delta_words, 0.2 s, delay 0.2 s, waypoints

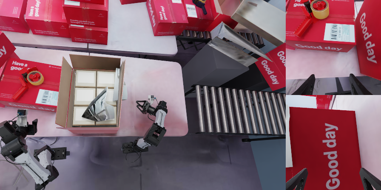R 266 1246 347, -87 25 43, 23 97 -8, 94. L -389 1085 166, 0 74 67, 100 1 0, 61. Camera 1415, 23 92 31, 97 -24 0

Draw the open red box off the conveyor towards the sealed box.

done
